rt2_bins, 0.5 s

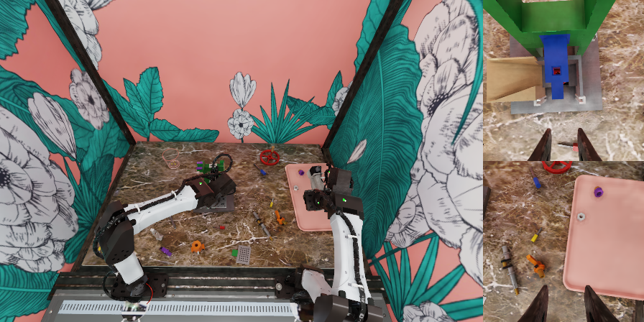R 266 -326 222, 57 10 -82, 17 -99 -1, 35. L 302 40 129, 48 1 -88, 2 -100 0, 28. Camera -122 -60 910, 63 -1 -78, 1 -100 2

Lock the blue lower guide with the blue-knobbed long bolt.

0 128 128 128 128 128 128 158 109 127 127 128 128 129 179
